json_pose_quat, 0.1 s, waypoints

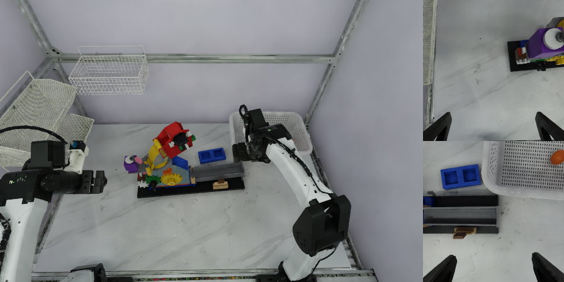R 384 -192 210, 40 6 -91, 10 -99 -2, 84. L 249 323 267, 52 -1 -86, 0 -100 1, 94. Camera -120 -41 891, 65 -2 -76, -2 -100 1
{"right": {"position": [0.384, -0.192, 0.210], "rotation": [0.021, -0.977, -0.046, -0.208], "gripper": 0.084}, "left": {"position": [0.249, 0.323, 0.267], "rotation": [0.004, 0.963, -0.001, 0.269], "gripper": 0.094}}

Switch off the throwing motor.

{"right": {"position": [0.339, -0.229, 0.241], "rotation": [0.033, -0.970, -0.017, -0.241], "gripper": 0.091}, "left": {"rotation": [0.003, 0.964, -0.004, 0.267]}}
